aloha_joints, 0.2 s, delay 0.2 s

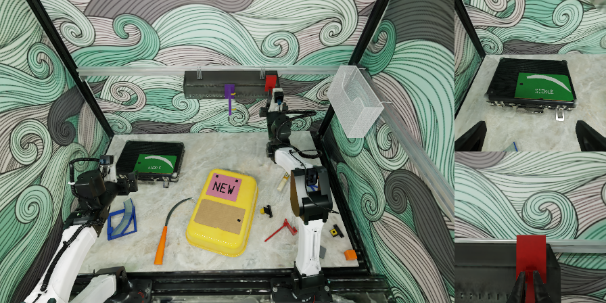R joints 7 121 91 54 5 -4, 617 -234 380, 91 5 41, 4 -100 2, 6. L joints 6 53 39 -10 5 2, 338 324 228, 91 1 -42, 0 -100 -1, 91. Camera -126 -55 908, 64 0 -77, -1 -100 0
[0.109, 0.933, 0.687, -0.176, 0.084, 0.044, 1.00, 0.130, 2.111, 1.584, 0.951, 0.079, -0.071, 0.06]

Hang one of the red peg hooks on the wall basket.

[0.109, 0.933, 0.687, -0.176, 0.084, 0.044, 1.00, 0.132, 2.154, 1.610, 0.953, 0.093, -0.065, 0.00]
